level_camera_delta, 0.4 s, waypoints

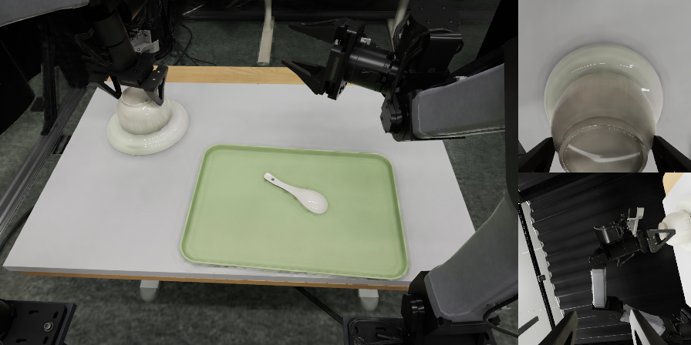R 46 306 494, -89 -6 44, -17 96 -22, 51. L -261 478 599, 4 99 11, 96 0 -27, 92. Camera 562, -2 78 63, 100 3 0

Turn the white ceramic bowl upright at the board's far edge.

R500500500500500500499 L499494499501501500500
